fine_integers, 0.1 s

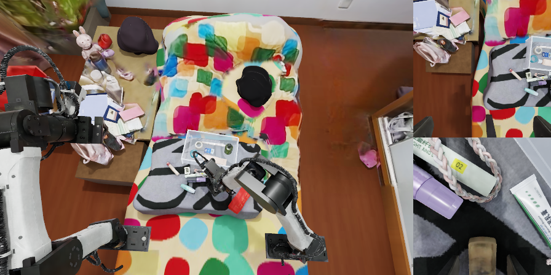R 236 -28 23, 12 15 -98, 66 -75 -3, 44. L 276 352 478, 45 -1 -89, -1 -100 0, 94. Camera 26 17 1016, 41 1 -91, 5 -100 1
23568,-2816,2302,-28411,-10742,-2553,4355,27629,35236,47756,30502,-66,7330,9400

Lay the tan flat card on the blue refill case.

23487,-2870,2106,-28493,-10697,-2496,4444,27614,35229,47769,30498,-74,7335,9400
